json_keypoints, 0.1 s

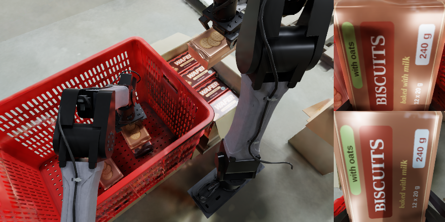R 299 -430 470, -1 -21 -98, -100 -4 1, 77. L 388 -105 154, 14 -1 -99, -12 -99 -1, 76. Camera -6 2 911, 40 -30 -87, -60 -80 0
{"right": {"points": [299.2, -404.4, 587.6, 346.9, -427.9, 469.6, 250.2, -431.5, 471.0]}, "left": {"points": [371.9, -104.0, 272.6, 382.6, -153.1, 153.5, 394.1, -57.3, 154.1]}}

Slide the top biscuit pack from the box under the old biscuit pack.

{"right": {"points": [298.5, -403.3, 584.3, 344.3, -426.0, 466.4, 252.6, -429.7, 467.2]}, "left": {"points": [372.1, -104.2, 272.8, 383.1, -151.3, 153.7, 394.1, -59.5, 154.2]}}
